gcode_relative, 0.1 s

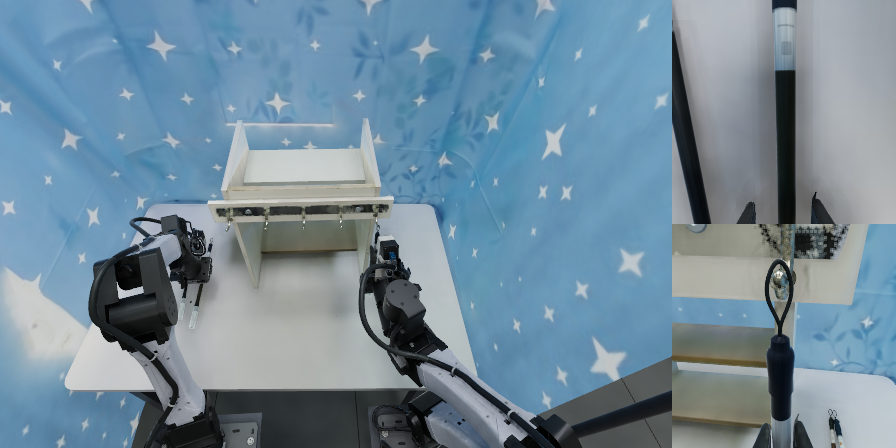R 320 -142 239, 100 9 -2, 9 -100 1, 10. L 405 329 14, 25 0 -97, 0 -100 0, 28. Camera -120 -27 849, 65 -4 -76, -5 -100 1

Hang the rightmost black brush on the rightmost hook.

T1 G91 G1 X0.9 Y0.4 Z-0.3 A-0.1 B0.3 C0.0 S0.0
T2 G91 G1 X0.0 Y0.0 Z0.0 A0.0 B0.0 C0.0 S28.2
